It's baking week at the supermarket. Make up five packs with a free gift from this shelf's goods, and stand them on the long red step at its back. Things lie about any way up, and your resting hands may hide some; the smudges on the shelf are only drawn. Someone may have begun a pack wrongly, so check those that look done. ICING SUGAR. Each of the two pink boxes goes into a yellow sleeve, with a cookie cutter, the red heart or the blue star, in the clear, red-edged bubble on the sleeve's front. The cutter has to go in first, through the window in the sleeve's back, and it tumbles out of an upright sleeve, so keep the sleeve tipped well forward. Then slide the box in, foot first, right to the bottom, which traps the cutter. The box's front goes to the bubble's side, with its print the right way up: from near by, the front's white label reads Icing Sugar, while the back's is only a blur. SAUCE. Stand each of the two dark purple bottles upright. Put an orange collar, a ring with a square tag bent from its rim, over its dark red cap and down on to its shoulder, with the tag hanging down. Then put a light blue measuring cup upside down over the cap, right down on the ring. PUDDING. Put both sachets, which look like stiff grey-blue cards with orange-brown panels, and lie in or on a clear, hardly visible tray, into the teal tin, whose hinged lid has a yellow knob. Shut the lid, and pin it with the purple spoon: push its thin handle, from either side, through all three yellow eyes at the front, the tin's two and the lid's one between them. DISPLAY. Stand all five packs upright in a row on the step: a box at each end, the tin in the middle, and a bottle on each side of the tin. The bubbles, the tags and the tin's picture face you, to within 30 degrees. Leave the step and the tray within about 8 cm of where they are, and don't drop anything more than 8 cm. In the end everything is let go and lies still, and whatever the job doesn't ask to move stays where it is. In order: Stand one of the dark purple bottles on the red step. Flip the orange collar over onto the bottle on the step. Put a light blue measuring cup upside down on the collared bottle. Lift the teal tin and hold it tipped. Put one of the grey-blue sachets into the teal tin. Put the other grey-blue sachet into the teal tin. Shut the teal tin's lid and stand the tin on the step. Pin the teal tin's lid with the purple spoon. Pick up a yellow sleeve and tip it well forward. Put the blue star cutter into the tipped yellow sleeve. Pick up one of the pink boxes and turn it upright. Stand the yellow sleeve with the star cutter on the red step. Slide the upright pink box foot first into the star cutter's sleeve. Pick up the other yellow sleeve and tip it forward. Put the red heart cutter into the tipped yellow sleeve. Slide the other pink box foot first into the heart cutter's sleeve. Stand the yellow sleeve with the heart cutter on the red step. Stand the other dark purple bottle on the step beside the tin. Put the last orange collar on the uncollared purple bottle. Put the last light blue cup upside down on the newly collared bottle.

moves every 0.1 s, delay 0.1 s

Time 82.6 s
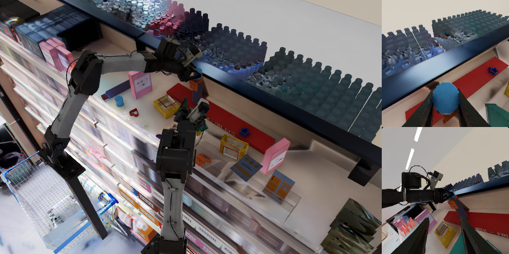C549 R503702454513483598586550497058 L511711502581550530534501406038

L500502500
hold
L500502500499500500516
L500502501499500500516
L500501501499499500510
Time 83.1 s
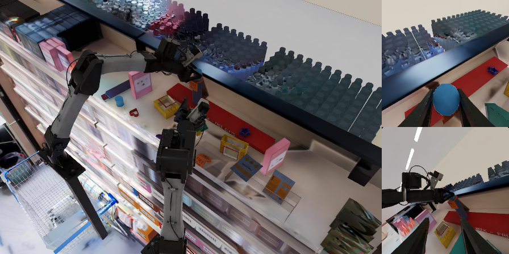C549 R503702454513483598586550497058 L511712502581551529533501406052

hold
hold
L499499501
hold
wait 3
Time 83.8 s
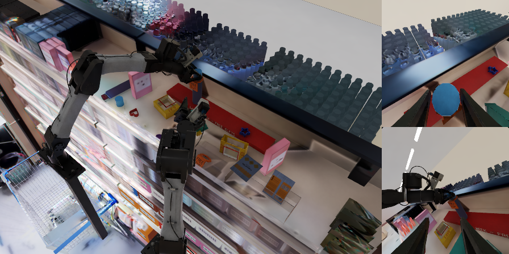C549 R503702454513483598586550497058 L511712502581551529534501406053

hold
R500498498500503500500 L498497500
R500496496499505500500 L497495499501500500500
R493493490494511502500 L490485496
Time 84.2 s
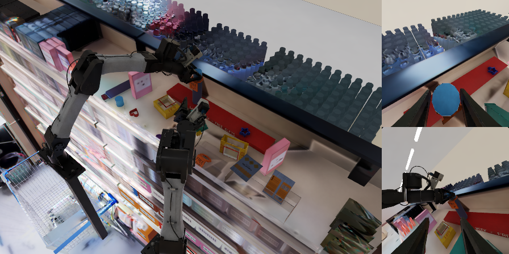C549 R502704454515485598586551495058 L510713502581551529534500406053

R489491483489516503500 L483477494
R486481480489519503500 L474463491
R490472480493521502500 L470444490504500497500
R500477483495519501500 L475441491505501495500
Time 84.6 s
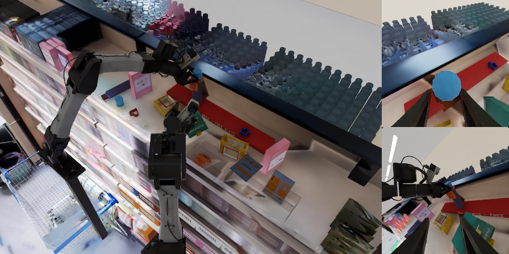C549 R493705450527503596583549475058 L503709501579554530536499407053

R503484486495518502500 L471449494504500497500
R503484488495518503500 L464464496502499500500
R498478491497516504500 L460474498501498502500
R496473493499516505500 L458474500502498502500
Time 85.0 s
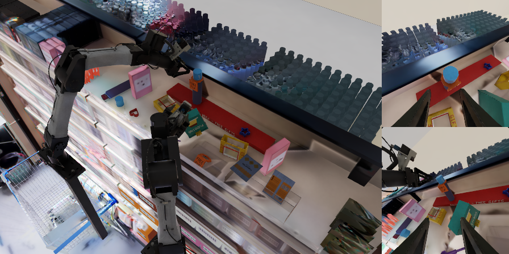C549 R491710447538517591580543459058 L494703502577555532539499408053

R497473495499517506500 L457472499502498502500
R498475495500517506500 L460472498502498502500
R497479497499518506500 L471474497
R496484498497520506500 L481478495503501500500
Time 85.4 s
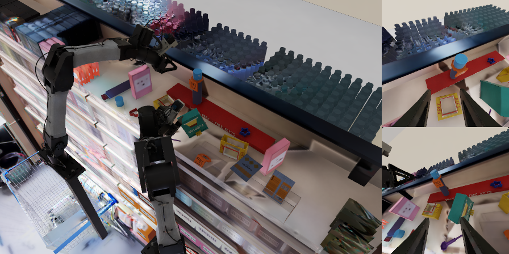C549 R487711446548529582574537444058 L481699504573559536545499411053

R495491502495521507500 L490484492503502500500
R494500505495522507500 L494487491502503500500
R496510507494522507506 L496486492503503499500
R496513509495522507506 L496484493503502499500
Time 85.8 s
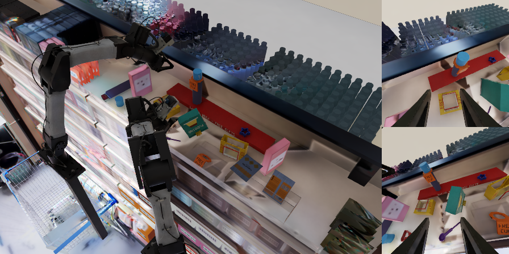C549 R483716446562548562560522423062 L480699504572560536545499411053

R498515513496522507500 L497484493503502498500
R498516516497522506500 L497483493503502498500
R501520516495521505500 L497485494503502498500
R503521515496519503500 L499489495502502499500
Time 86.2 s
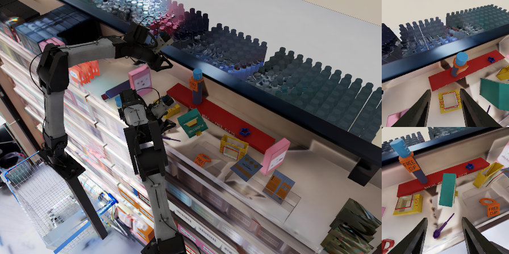C549 R482726449571559539544506410063 L479695503573558537544501410053

R504515513500515503500 L500497497
R509511510501511502500 L501502498
R513506507500508501500 L501503499
R516505506499506500500 L501502500
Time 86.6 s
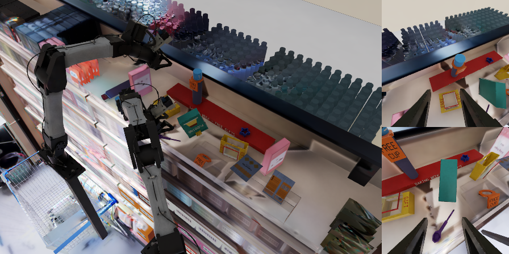C549 R481732451573561530537502407063 L479694502573558536543501410053

R519506505498506499500 L501503500
R517504503498505499500 L501502500
R515502503500504499500 L501502500
R514500503502503499500 L501502500
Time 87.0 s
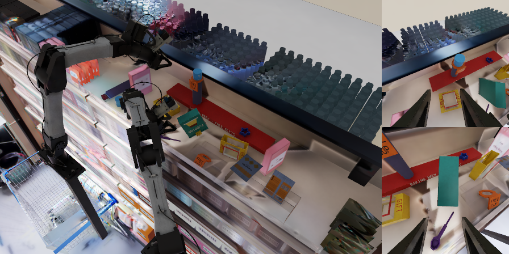C549 R484735452574562526534498406063 L479694502573558536543501410053

R516500503502503499500 L501502501
R518502503501502498500 L501502501
R518503500500502498500 L501502501
R516500498499502498500 L501502501
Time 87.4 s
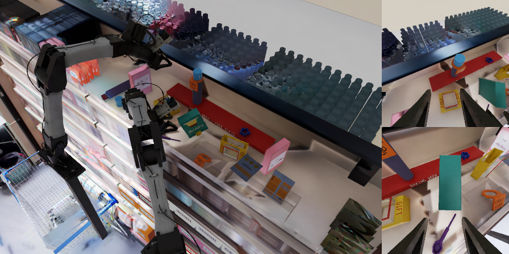C549 R486737453574562526533501406063 L479694502573558536543501410053

R513495498 L500502501
R511492499
R511492499
R511492499
R511492499
R509492499
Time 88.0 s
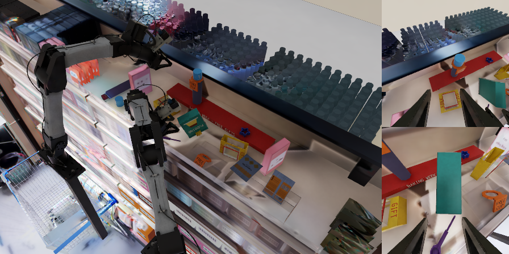C549 R488737453574562525532500405063 L479694502573558536543501410053

R506493499
R503493499
R501493499
R501493500
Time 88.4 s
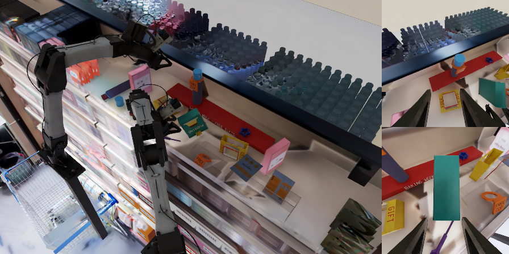C549 R489738453575562524532499405063 L479694502573558536543501410053

R500493501
R500493501
R500494501
R499494501
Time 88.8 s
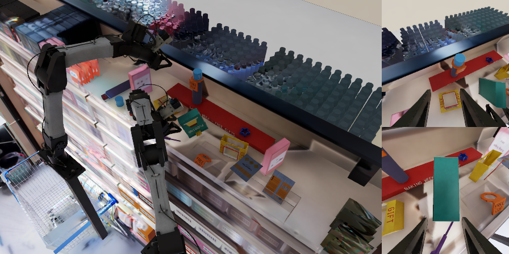C549 R489737453575561525532499405063 L479695502573558536543501410053

R499496501
hold
hold
hold
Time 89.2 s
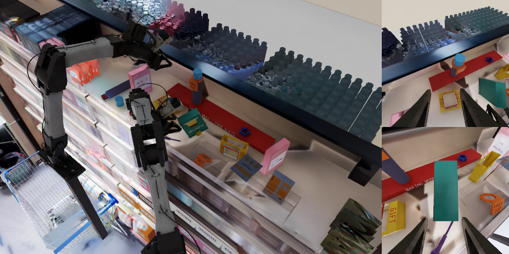C549 R489736453575561525532499405063 L479695502573558536543501410053

R504504501499500499500
R509508501497501498500
R515512502496501498500
R519518505497501498500
R520524505497500498500
R518528504496500499500
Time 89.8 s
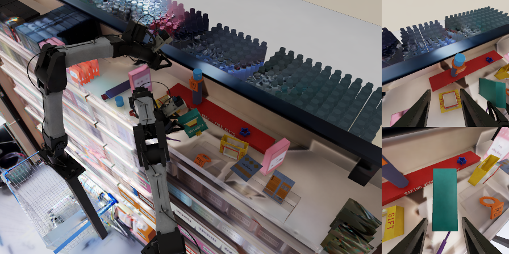C549 R494735455576560525531501405063 L479695502573558536543501410053

R514528499494499499500
R510525500495499499500
R508525499496499499500
R505522499496500500500
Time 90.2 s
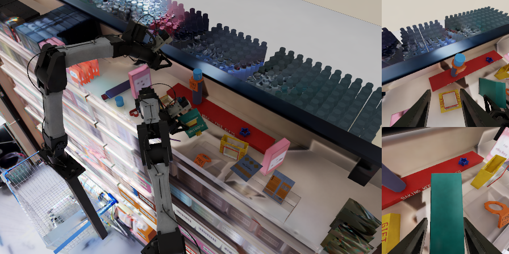C549 R497738456576560525531501405063 L479695502573558536543501410053

R504520496495500500500
R503518497496500500500
R502518497496500500500
R502518497496500500500
R502518497496500500500
R502517497496500500500
R501517497496500500500
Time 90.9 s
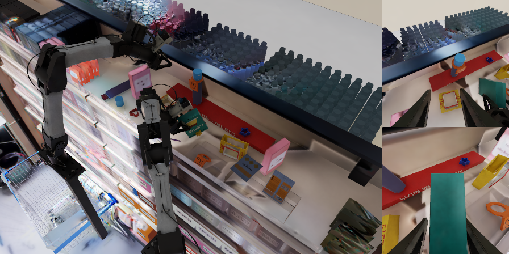C549 R498739456576560525531500405063 L479695502573558536543501410053

R500516497497500500500
R499514498
R499508499
R499502501500500500460
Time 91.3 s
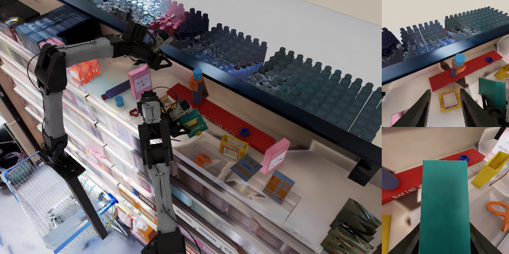C549 R499743455576560523531496405053 L479695502573558536543501410053

R499499501501500500460
R499498501501500500460
R499499501500500500465
R499499501501500500465
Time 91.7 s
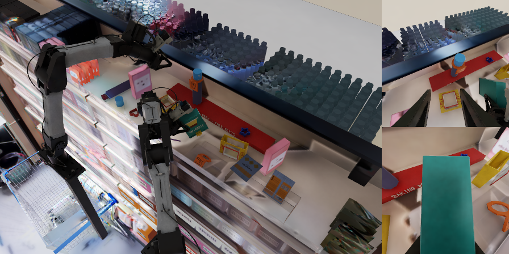C549 R499743455577560523531496405036 L479695502573558536543501410053

R499499501501500500465
R499493500
R499487500
R499487500
R499487501
R499487502
R499487502
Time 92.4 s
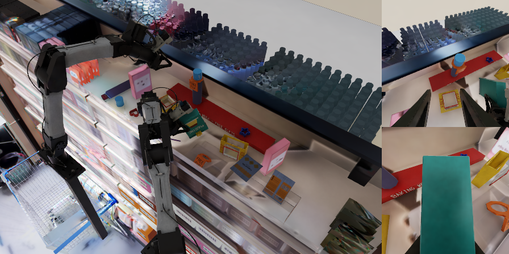C549 R499743455577560522531496405036 L479695502573558536543501410053

R499487502
R499487502
R499487503
R499488503
R499489503
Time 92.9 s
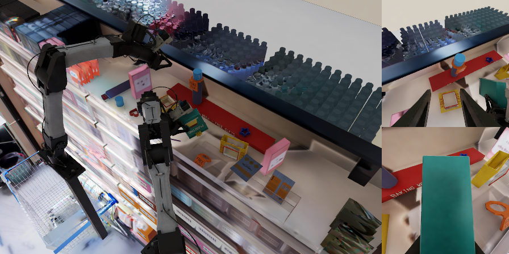C549 R498743455576561522531496405036 L479695502573558536543501410053

R500490502
R500491502
R500492501
R501492501
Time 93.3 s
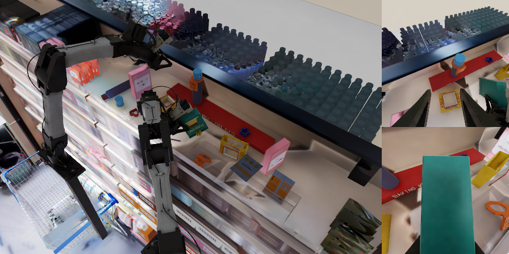C549 R498742455576561523531496405036 L479695502573558536543501410053

R501493501
R501493501
R500493501
R501493501
R501494501
R501496500
R500498500
hold
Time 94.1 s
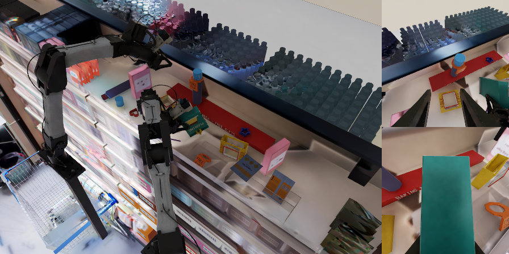C549 R499740456576560523531497405036 L479695502573558536543501410053

R500502499
R500502500
R500502499
R500502499
R500502499
R500502499
R500502499
R500502499
R500488501501500500490
R499475503
R499460504
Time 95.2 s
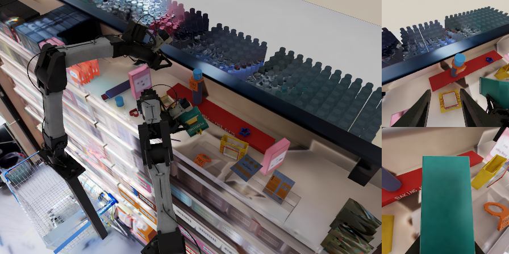C549 R499736455577560522531495405036 L479695502573558536543501410053

R499453506504499500490
R500467503
R501470499499496496490
R502468495495493493490
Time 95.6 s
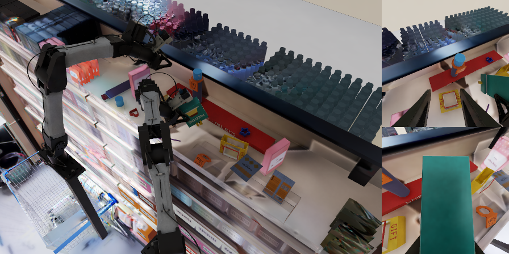C549 R499725455577559524532496405036 L479695502573558536543501410053

R504469490493488487490
R507473486491484483490
R506481486490481479490
R505487486487479477490
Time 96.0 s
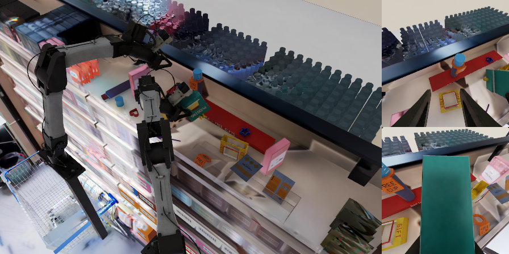C549 R501715454580549535542496409036 L479695502573558536543501410053

R505492487485478476490 L503498496498500499500
R505494486483478475490 L505497493496500498500
R505495488483478475490 L507494484488499498500
R505497489483478475490 L509491476481498497500
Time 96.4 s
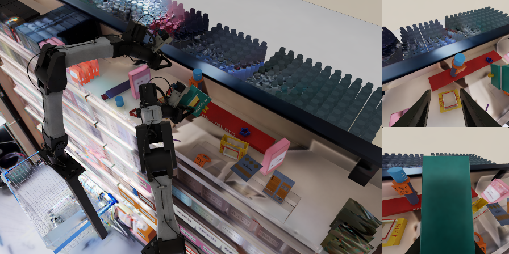C549 R502708451579529554559487420036 L478696500572562532544495411053

R504498491484478476490 L513485470477497495500
R503501494485478477490 L514482467475496494500
R503502497487477477490 L513484467474496495500
R502502499488476477490 L513485467473496495500
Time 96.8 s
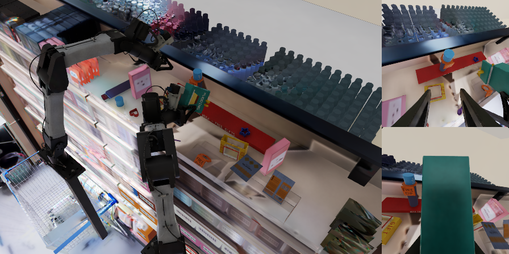C549 R504703448573513567567473431036 L481693490572567518548472417053

R499502501489475477490 L512486467472496496500
R497501502491474477490 L512486466472496496500
R495499503493473477490 L512486465472496496500
R494499502494472477490 L512486464472496496500
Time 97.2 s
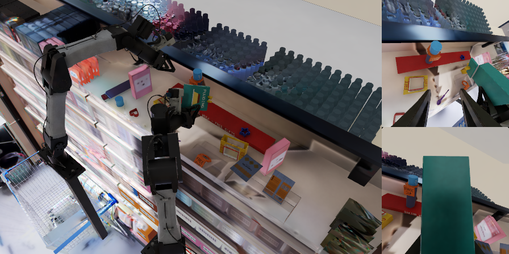C549 R507700445564502577571460442036 L483691481571570504551453428053

R492499502495472477490 L511486464472496496500
R490499502496472477490 L511486464471496497500
R488499501496471477490 L510486463471496498511
R487499500497471477490 L510485463470496498511
